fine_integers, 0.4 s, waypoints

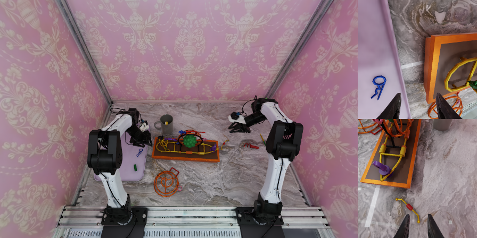R 411 -239 124, -3 73 -69, 100 5 0, 24. L 342 242 73, -6 -35 -94, -7 -93 35, 47. Camera -120 58 882, 63 0 -78, 0 -100 0
41112,-23912,12402,-16925,-17782,-7339,2437,34234,24156,7272,27805,-1140,-600,4728

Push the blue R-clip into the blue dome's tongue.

37879,-38074,6430,-20986,-16789,-2160,3252,34294,28729,5723,31390,2553,50,4742
